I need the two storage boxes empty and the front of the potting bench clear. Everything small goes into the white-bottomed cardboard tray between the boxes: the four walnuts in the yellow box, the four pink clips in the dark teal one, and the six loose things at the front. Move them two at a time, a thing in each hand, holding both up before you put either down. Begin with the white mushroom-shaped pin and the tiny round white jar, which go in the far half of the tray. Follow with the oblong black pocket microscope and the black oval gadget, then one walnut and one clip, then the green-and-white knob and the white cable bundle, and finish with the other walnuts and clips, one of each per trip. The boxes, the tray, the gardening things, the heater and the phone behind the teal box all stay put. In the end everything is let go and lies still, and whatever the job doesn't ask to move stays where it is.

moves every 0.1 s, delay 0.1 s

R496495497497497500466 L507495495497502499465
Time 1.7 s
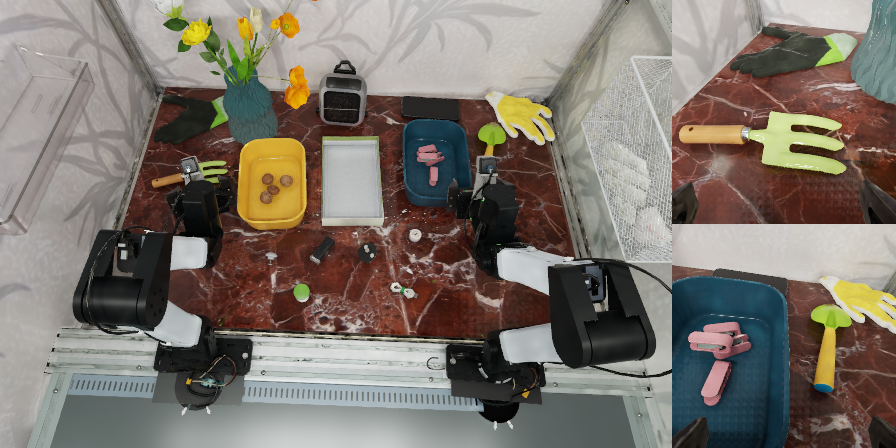C563 R579701379509536593599488495092 L419708382464539585593505537092

R492491493495493499466 L514490489495505499465
R481491483487485498482 L525490475487509497482
R472492475481479497500 L533493463481511496500
R461504462473472496500 L540505447472512495500
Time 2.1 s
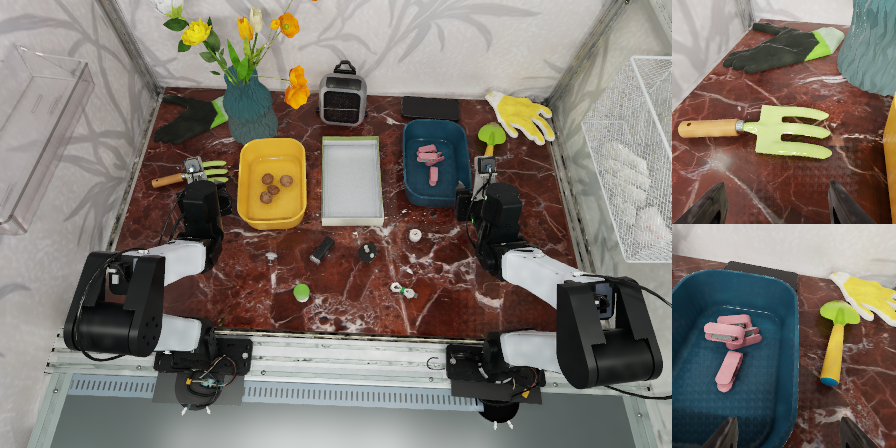C563 R576698377503541591599487503059 L424705377469543585595507531057

R455520449467467496500 L543514436467512495500
R452530445466466495500 L544517433467512495500
R454529447469468496500 L544516432469512495500
R459523455475471497500 L543512441474511495500
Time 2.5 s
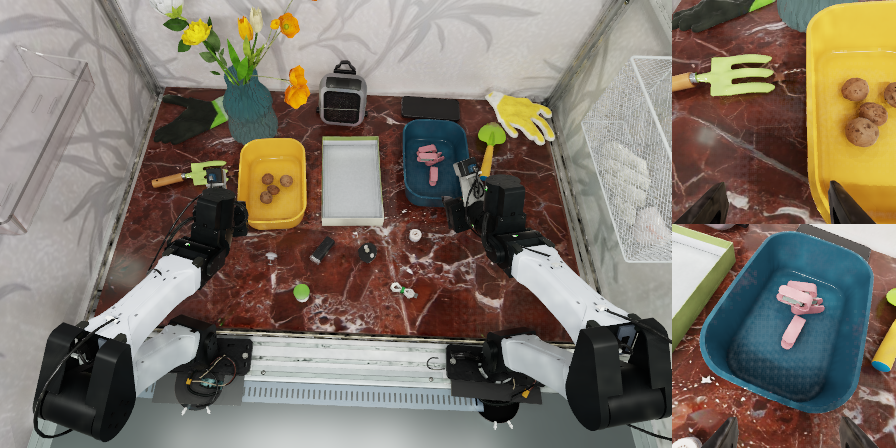C563 R564699366479562576593489534058 L440704361487563576599508511057

R464515462480474498500 L542507450479511494500
R470515471484478498500 L536506461484509494500
R474516476486480498500 L532507469488508494500
R480516481488484498500 L525507476491506495500
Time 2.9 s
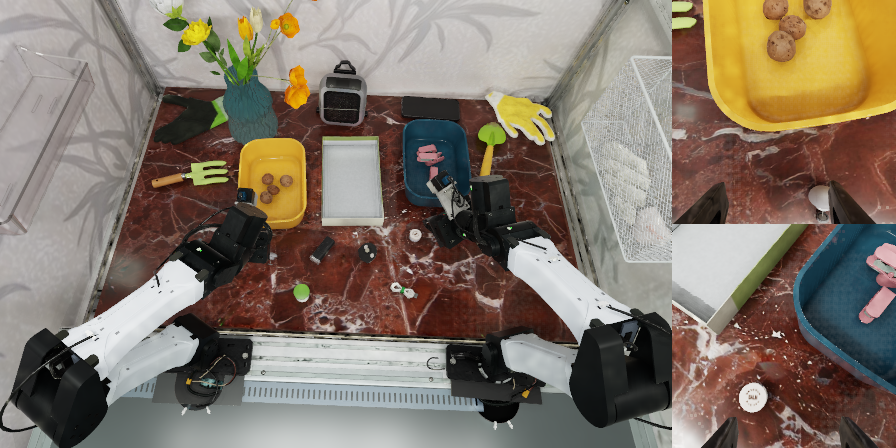C563 R553704356464576554581497559058 L457708345503579561599504490057

R483513485490486498500 L521507482493505496500
R488508492493491499500 L513505489495503498500
R492504497495495499500 L507504494497502501500
R495501498497497499500 L502501497
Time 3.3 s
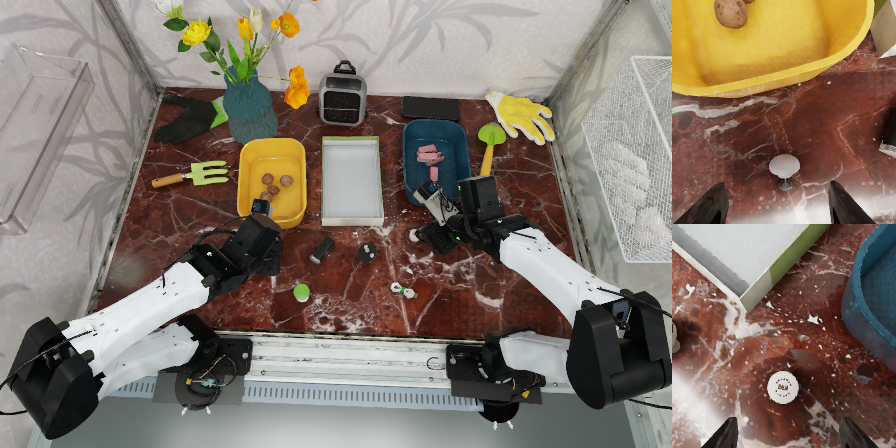C563 R550708353461581544575501566058 L462710340508582556599501484057

R496499499
R496498498 L499497500
R496498499 L498497500
R496498499 L498497500
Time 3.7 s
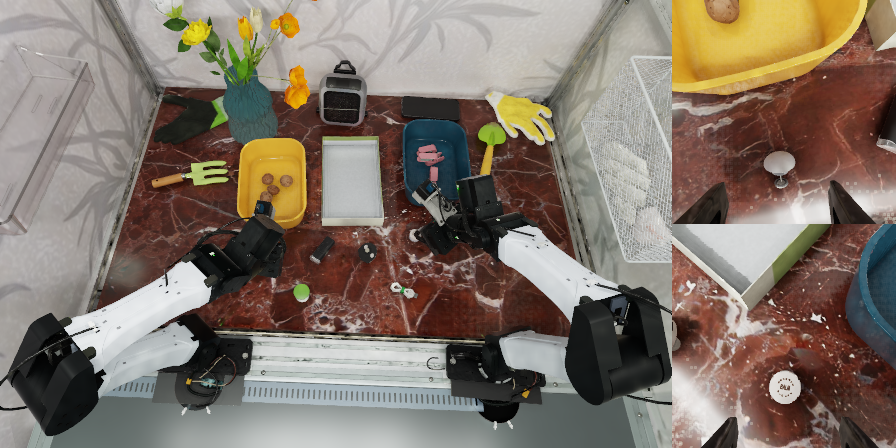C563 R550709353461581543575501566058 L463711340508583555598502482057

R496498499 L498497501
R497498499 L499496501
L499496502
L499496502
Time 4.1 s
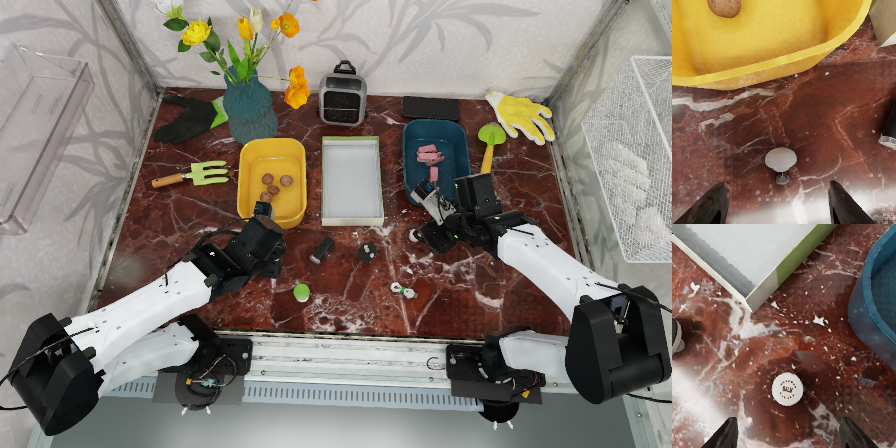C563 R549708353461582542574501567058 L462711339508584554599502483057

L499497502
L499498501
hold
hold
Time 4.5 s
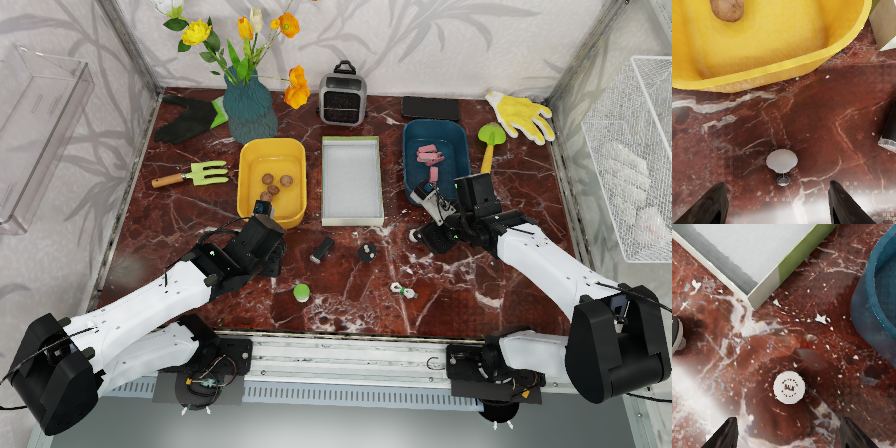C563 R549708353461582541574501567058 L462710340507583555599502484057

hold
R496505509502501501500 L505505508502501498500
R492510518504502501500 L510510515503502496500
R491521520505501502500 L510521517504502496500
R492527518507501502500 L508533515504501496500
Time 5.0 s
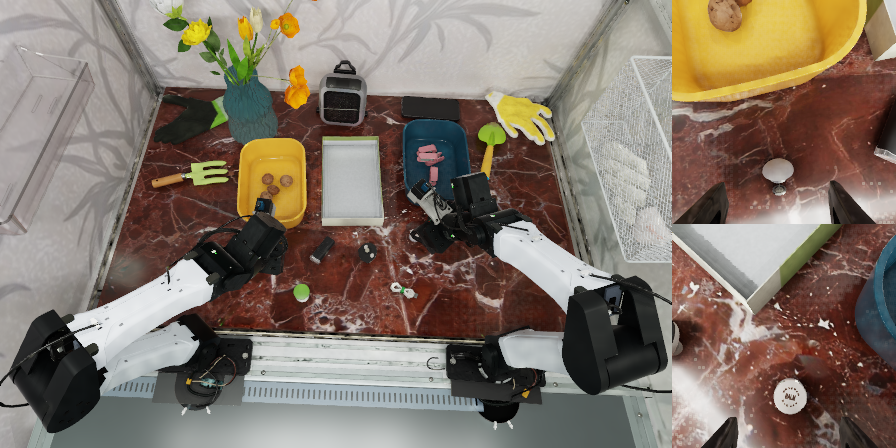C563 R548711355460582541573502568058 L464711342508582557599501485057

R497530510505502502500 L503538506502502498500
R500531502503502501500 L501535502501502499500
R502524499501502500500 L500525500500502499500
R504519497499502500500 L499521497498502500500
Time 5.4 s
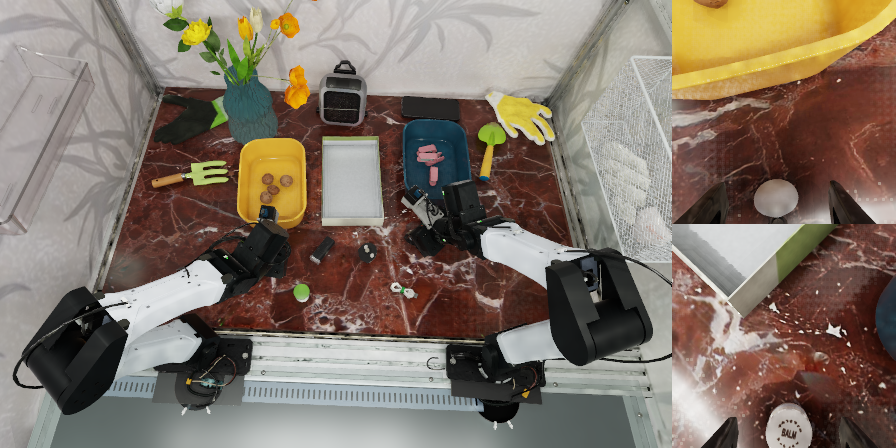C563 R546721356459581542573501569058 L463721343507582557599502485057

R503512498 L498515497
R504508498 L498512496
R504507497 L498510496
R504506496 L499510495498502500500
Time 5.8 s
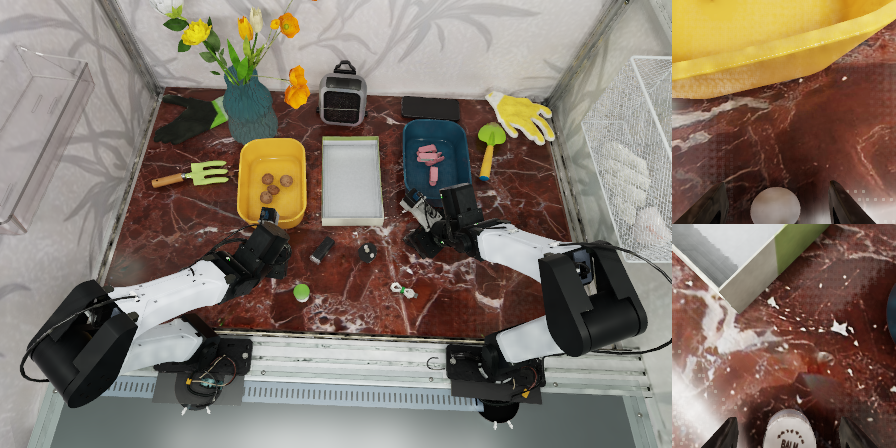C563 R546723357459581542573501569058 L463723344507582557599501485057

R504507496 L498510495498502501500
R504507495 L498511495497502501500
R504505497 L498509495497502501500
R503503499 L500505497
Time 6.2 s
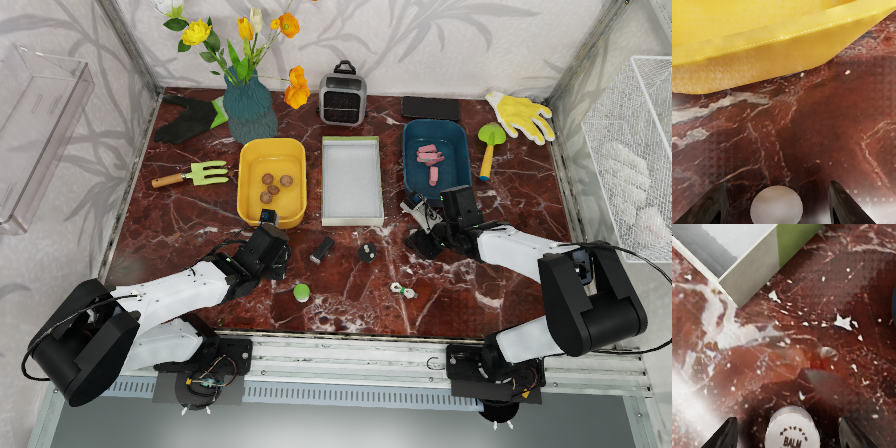C563 R546724356459582541573502568058 L463725343507582556599502485057

R502501501 L501502499
hold
hold
hold
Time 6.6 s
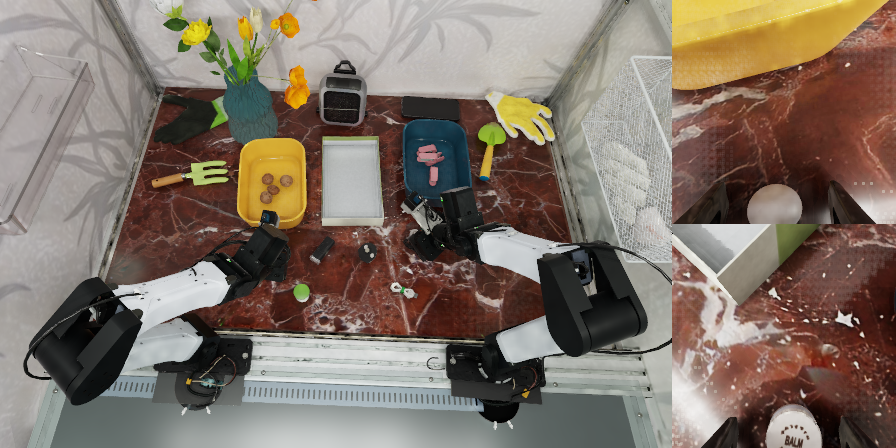C563 R546724356459581542573502568058 L463726343508583556599502483057

hold
R501501500500500499460 L499500499500500500460
R501500500500500499460 L499500500500500500460
R501500500500500499460 L499500500500500500463
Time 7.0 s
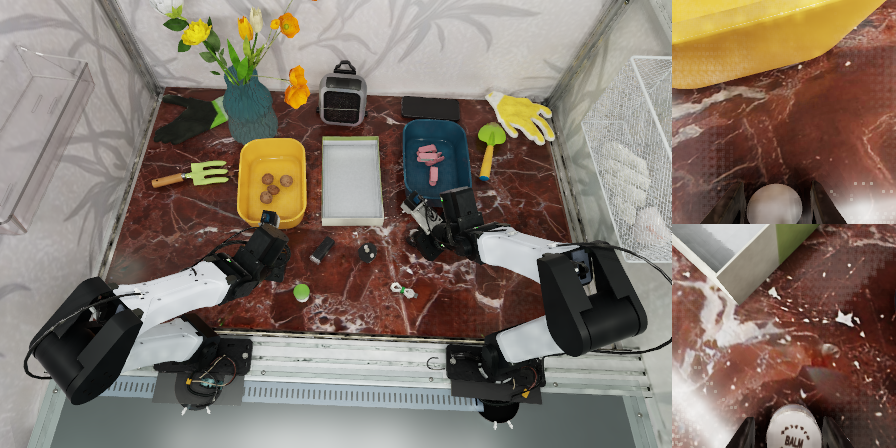C563 R547725356459581541573502568033 L463726343508583555599502483032

R501500500500500499474 L500499500500500500475
R501500500500500499474 L500499500500500500475
R500500500500500499474 L500499500500500500475
R500490500 L500493500
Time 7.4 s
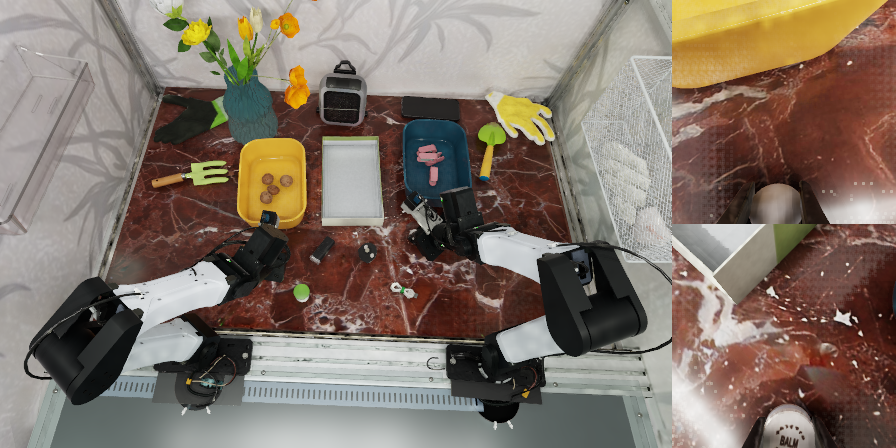C563 R547725356460582542574502568027 L463726343508583555599502483026

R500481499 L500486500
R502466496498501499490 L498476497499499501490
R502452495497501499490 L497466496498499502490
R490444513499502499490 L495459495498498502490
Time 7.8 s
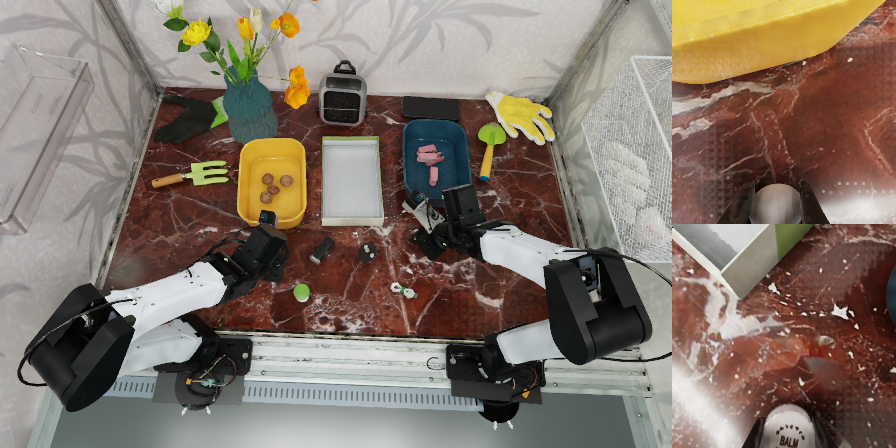C563 R547720355461583540574502567027 L462723342507583555599502483026

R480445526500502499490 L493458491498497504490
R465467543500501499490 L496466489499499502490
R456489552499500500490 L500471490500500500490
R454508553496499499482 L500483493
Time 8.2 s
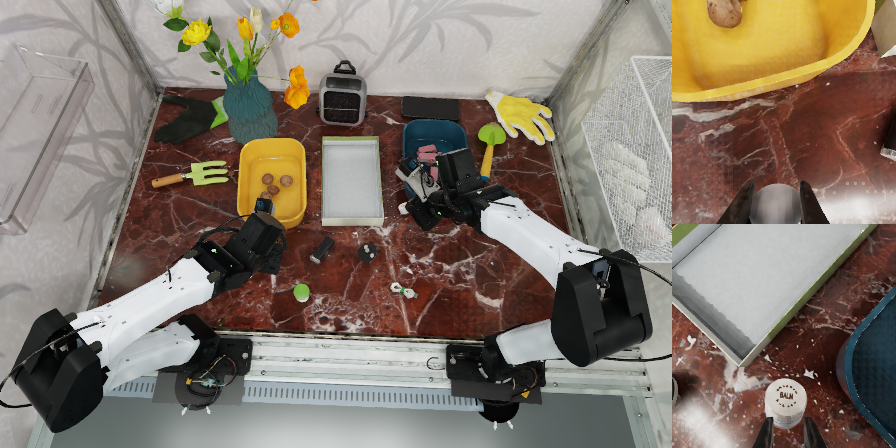C563 R540704367461581544574500567009 L463710341508583555599502483026

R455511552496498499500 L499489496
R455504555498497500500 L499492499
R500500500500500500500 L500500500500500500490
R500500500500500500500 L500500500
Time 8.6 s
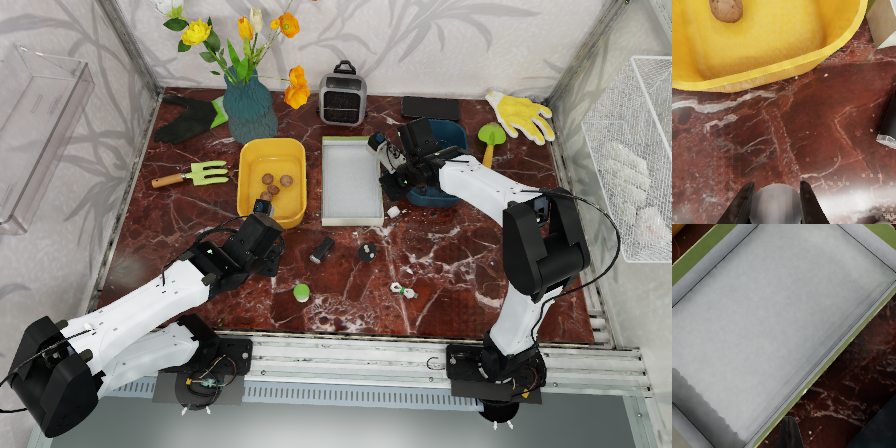C563 R527709385461583539572501569000 L462709339508584554598503482026

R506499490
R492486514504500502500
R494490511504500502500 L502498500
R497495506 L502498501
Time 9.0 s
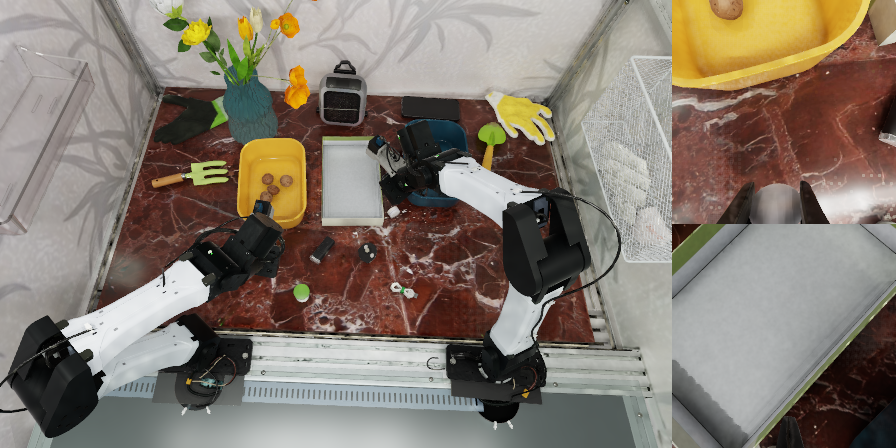C563 R528710382462585537572502569000 L462710339507584554598503482026

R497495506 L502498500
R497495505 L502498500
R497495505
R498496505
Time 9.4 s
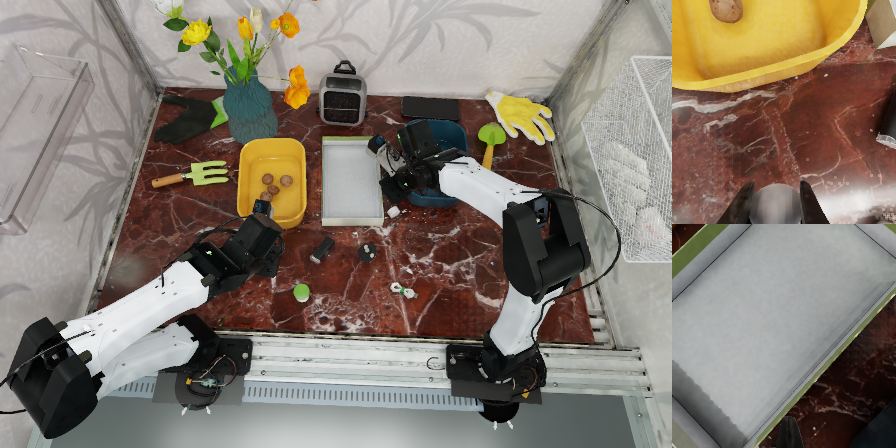C563 R528710382462584538572502569000 L462709339508583554598502482026

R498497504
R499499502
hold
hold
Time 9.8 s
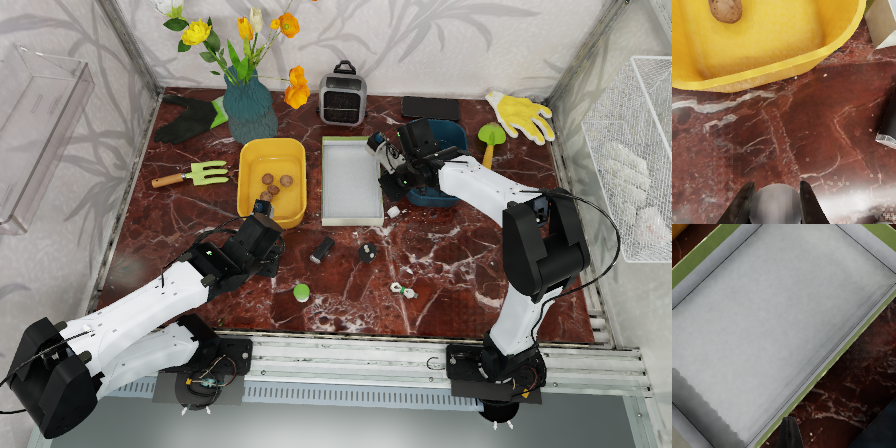C563 R527709383461583539572501569000 L462709339508583554598502482026

hold
R501500498500495498534
R502500497500491496534
R503501491500479492522
R505503484500470489500
R510505478499460484500
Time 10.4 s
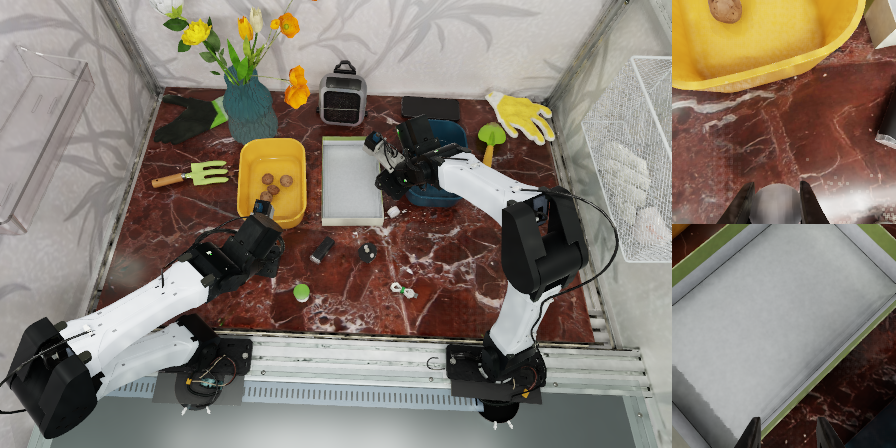C563 R527708384461584537565497576032 L462709339508583554598502482026

R513506474499453481500
R515506474499451479500
R517506473499450478500
R517505474498452479500
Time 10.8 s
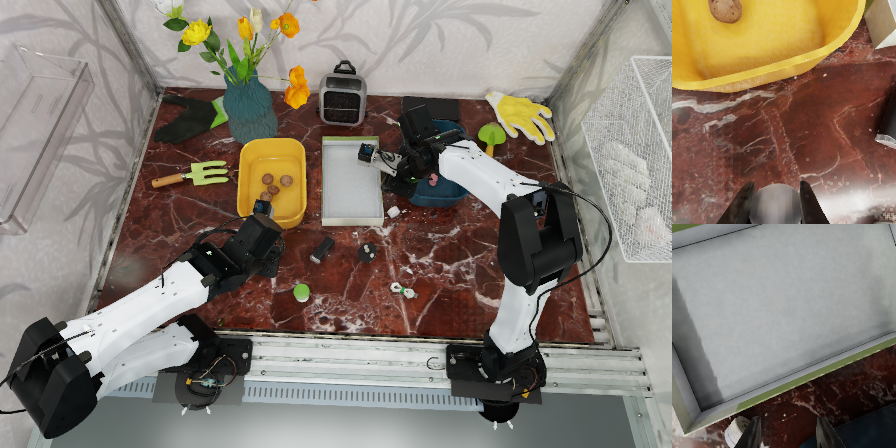C563 R530707381464590525529485595032 L462709339508583554598502482026

R517504476498454480500
R516503479498458482500
R515503479498462483500
R513503480497467485500
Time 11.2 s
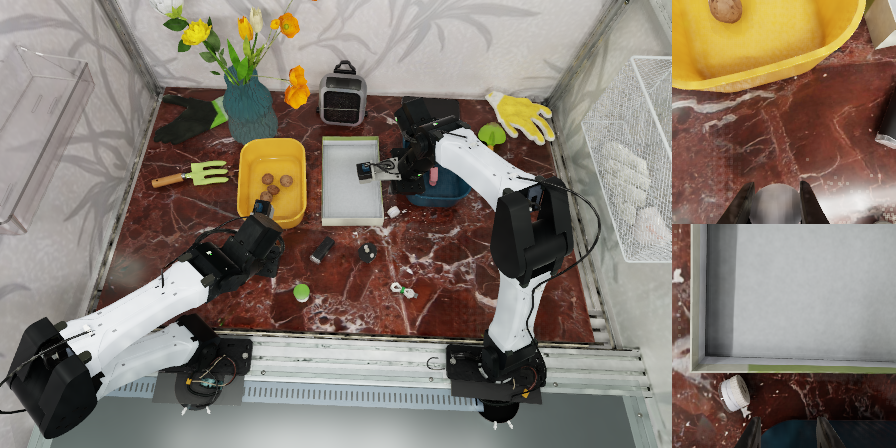C563 R532707379472595515486480597032 L462709339508583554598502482026

R511503482497471486500
R508504483496476489500
R506504482496479490500
R502504483495485494500
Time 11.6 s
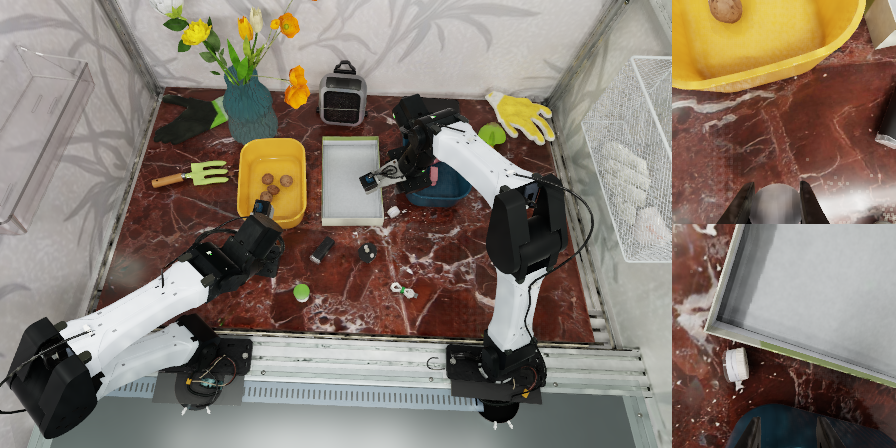C563 R535706378479597512461481590032 L462709339508583554598502482026

R499503484495490497500
R499503485495494498500
R500503486495496498500
R500503486495496498500
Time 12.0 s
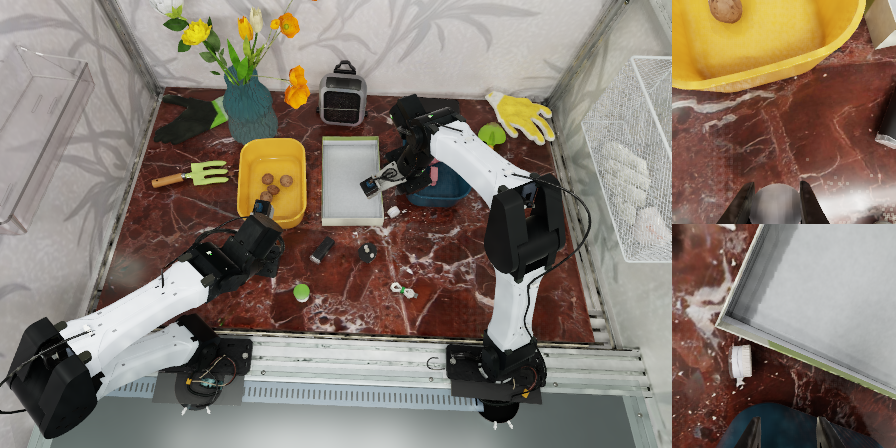C563 R535706378481598510453482587033 L462709339508583554598502482026

R501503486495497499500
R501503486495497498500
R501503486494497499500
R501503487495497499500
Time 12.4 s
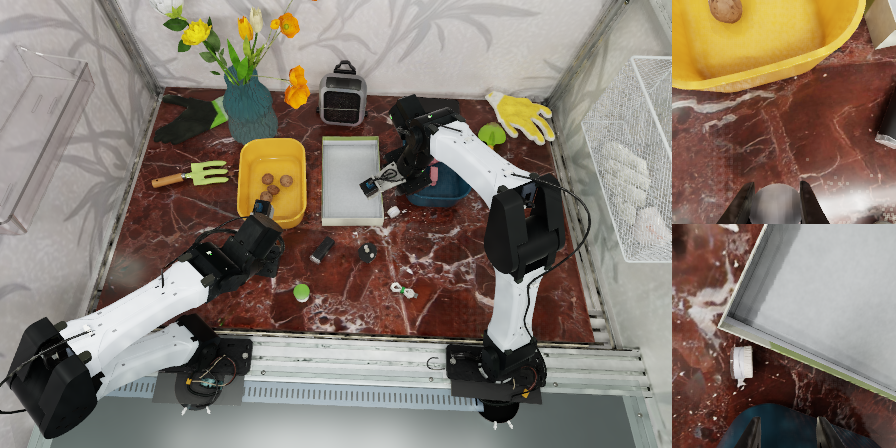C563 R534706377481598509452482586033 L462709339508583554598502482026

R501503491496498499500
R500502494
R499502496
R499501498
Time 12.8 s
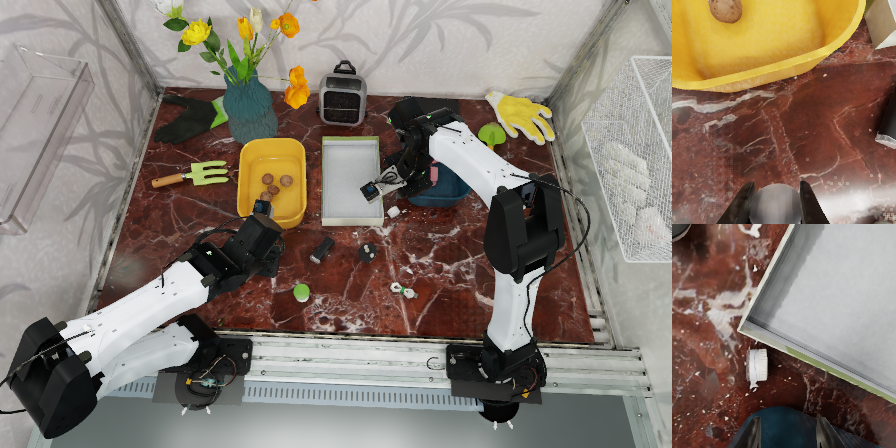C563 R535706375482598506450486586033 L462709339508583554598502482026

hold
hold
hold
hold
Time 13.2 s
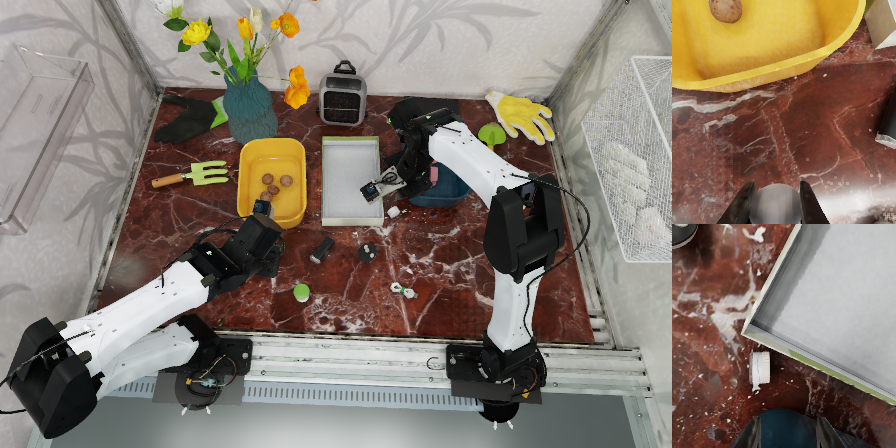C563 R535706374482598505450487586033 L462709339508583554598502482026

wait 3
R503508499502503499500
R505516498504505498500
R505529499505506498500
R503531505508506499500
R499524510509504501500
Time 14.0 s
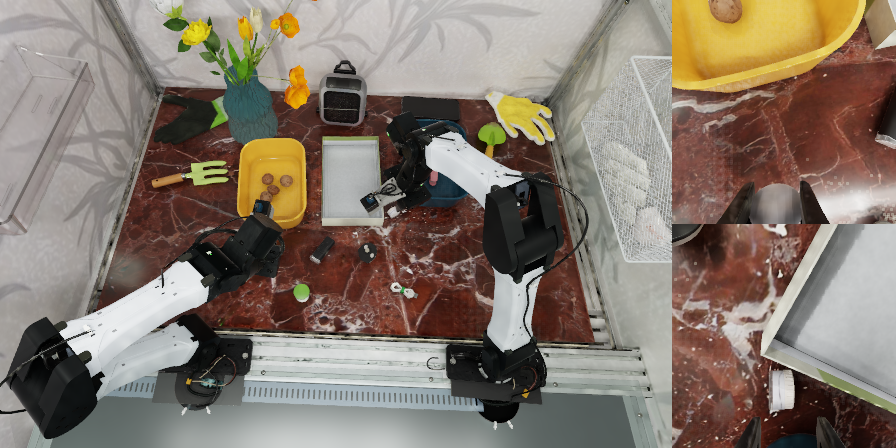C563 R536716371484599502452491587033 L462709339508583554598502482026

R497520510508502502500
R498513507505501501500
R501512502502501499500
R502508501
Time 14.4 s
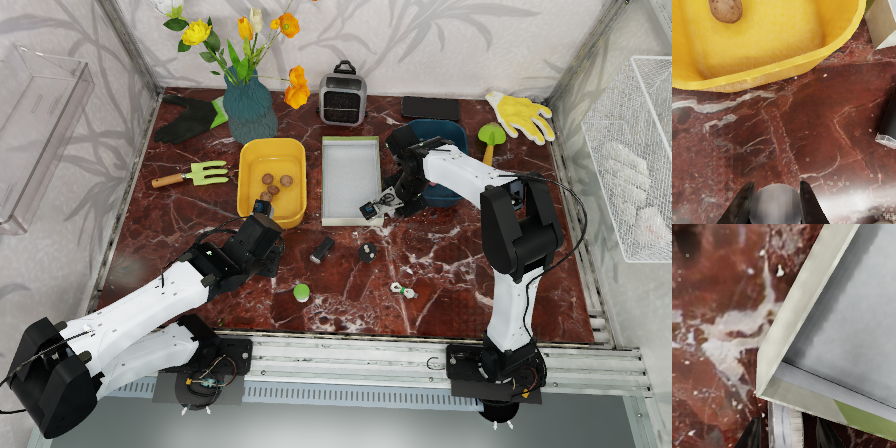C563 R536722371483598506453487587033 L462709339508583555598502482026

R502507500
R502504500
R502503500
R502503500
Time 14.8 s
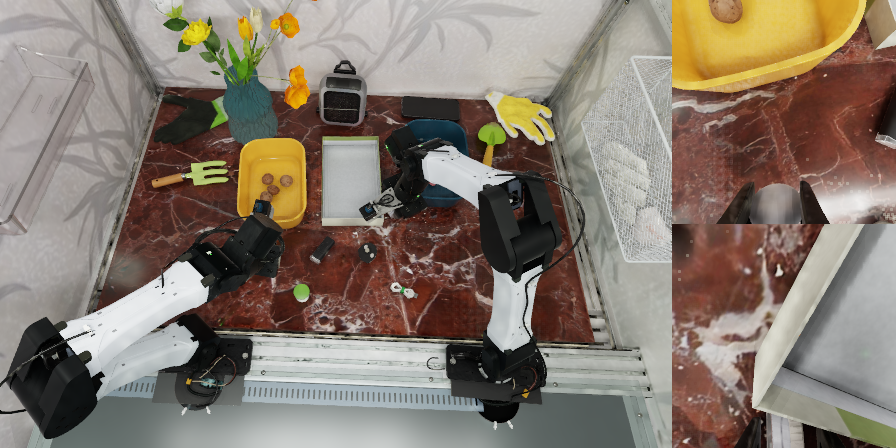C563 R536723371483598506453487587033 L462709339508583555598502482026

R502503500
R502503500
R502502500
R502501501
hold
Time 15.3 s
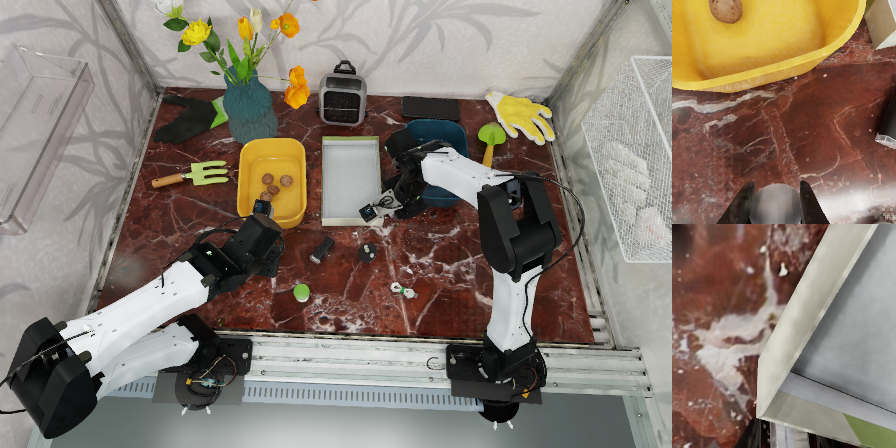C563 R536724371484599506453487588033 L462709339508583555598502482026

hold
hold
hold
R500499500500500500467
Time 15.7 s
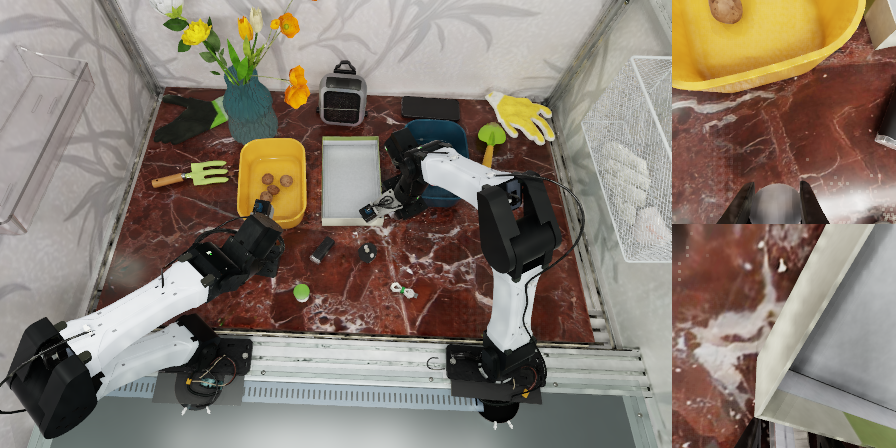C563 R536724371485599506454487588033 L462709339508583555598502482026

R500499500500500500467
R500499500500500500485
R500499500500500500484
R500499500500500500484
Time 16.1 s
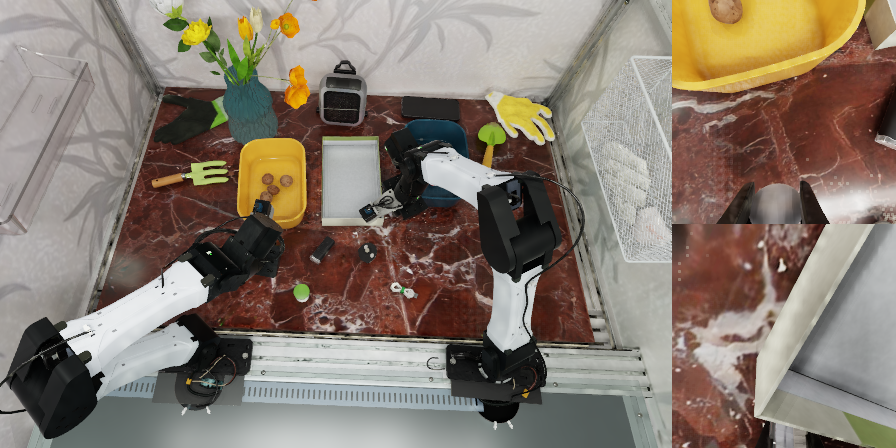C563 R536724371485599506454487588016 L462709339508583555598502482026

R500490500
R500480500
R500464497498504502490
R498448496497508504490
R487438508495522513490
R476433520494534520490
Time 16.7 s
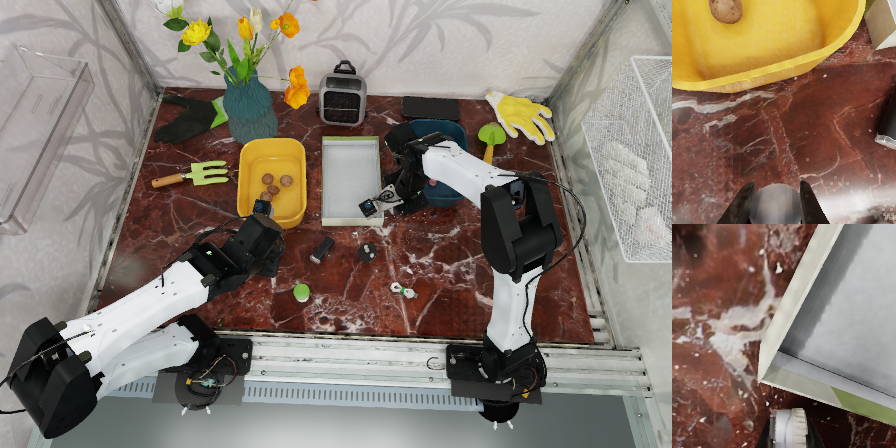C563 R536718371485599504458490590016 L462709339508583555598502482026

R464451540495542526490
R461474554494545527490
R461501559490544525490
R461513561489543524490
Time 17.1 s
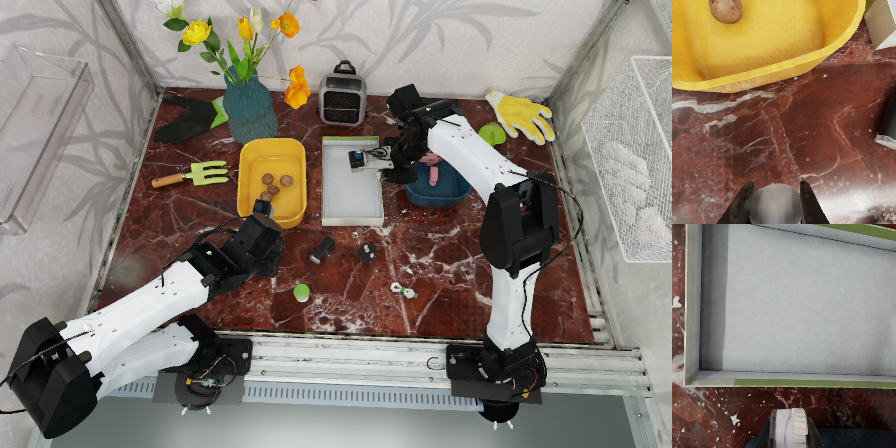C563 R526703384467594513496485599016 L462709339508583555598502482026

R464509558492539522490
R467499556495537521490
R472492552498532518490
R477492548500528516490
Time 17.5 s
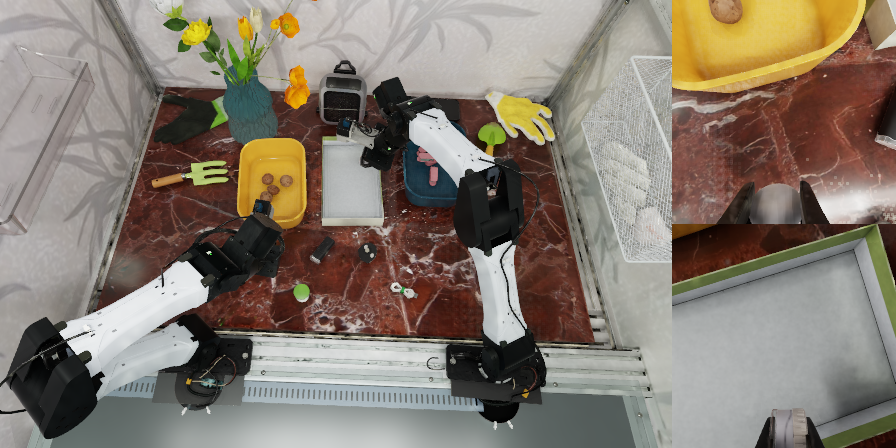C563 R516710401459589520535496594016 L462709339508583555598502482026

R481493539500523513490
R484494533500519510490
R486491527502512508490
R488490522503506507490
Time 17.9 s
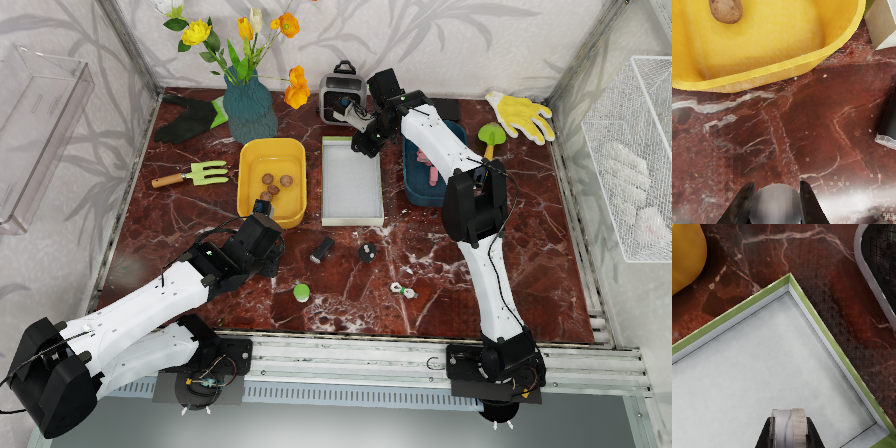C563 R511710412456585528555501583016 L462709339508583555598502482026

R492492513503503505490
R494494509502501503490
R495496506502500503490
R496495506502500503490
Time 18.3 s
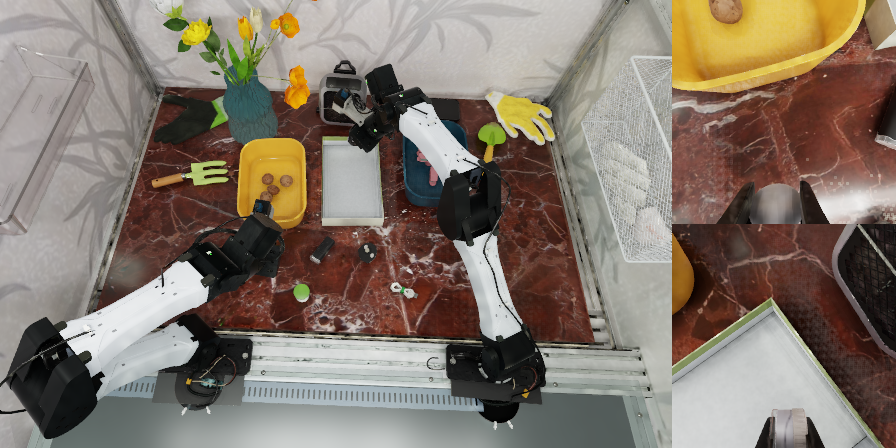C563 R510709415455583531559502581016 L462709339508583555598502482026

R496496505502500503490
R496496505502500502490
R496496505502499502490
R496496504502499502490
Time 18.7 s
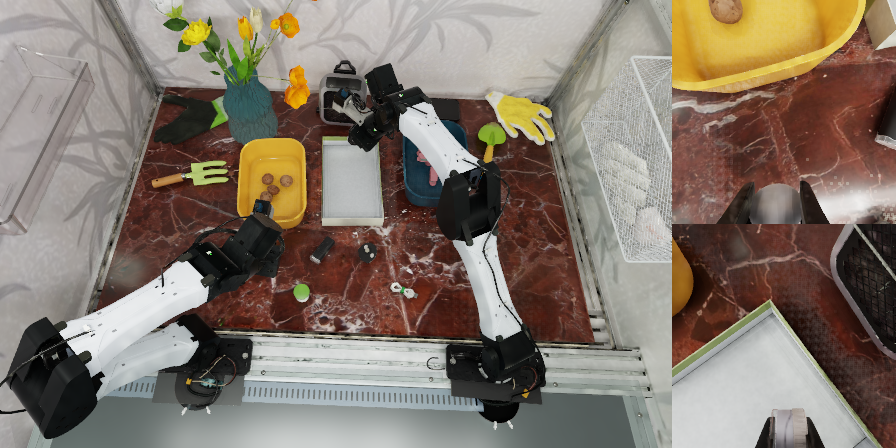C563 R510708416454583532559502581016 L462709339508583555598502482026

R497497503
R498498501
R499498501
hold
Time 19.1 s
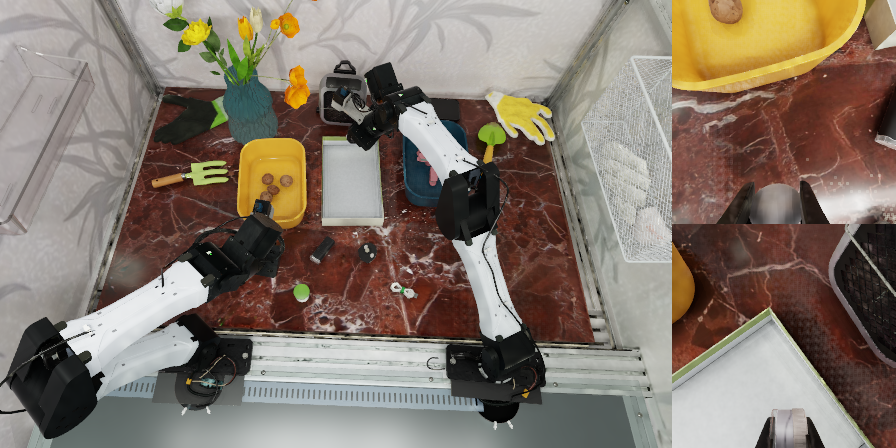C563 R509708416453582532559502581016 L462709339508583555598502482026

hold
hold
R498506503502500501490
R496514506504500501490
R496526505504500501490
